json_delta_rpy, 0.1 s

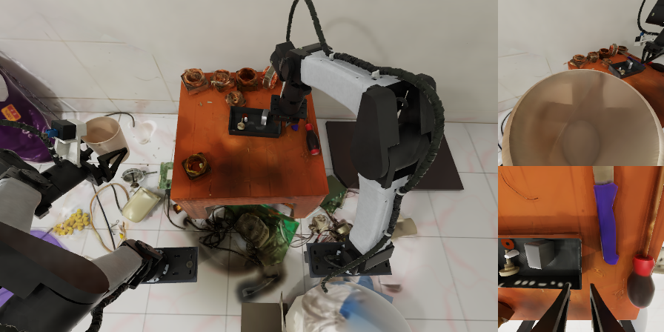R 393 -103 56, 2 5 -100, -14 -99 -5, 29. L 274 343 153, 80 -45 -40, -47 -88 3, 70. Camera 21 24 641, 37 -3 -93, -3 -100 2

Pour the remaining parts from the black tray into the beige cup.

{"right": {"position": {"x": -1.4, "y": -0.4, "z": -5.9}, "rotation": {"roll": 0.0, "pitch": 0.1, "yaw": 0.0}, "grip": 0.33}, "left": {"grip": 0.48}}
